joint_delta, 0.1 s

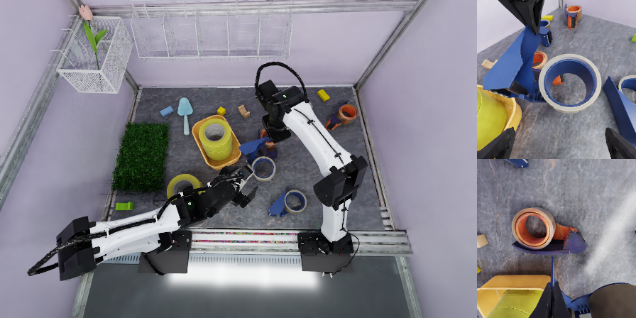R joints 30 120 121 -86 6 97, 370 -107 172, 14 -3 -99, -92 -37 -12, 3. L joints -65 69 38 -2 -19 -4, 205 -2 162, 63 -58 -52, -72 -69 -10, 92. Camera 0 0 851, 38 3 -93, 2 -100 -3

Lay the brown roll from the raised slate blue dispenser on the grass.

R500493501498501500497 L494515523517511508500
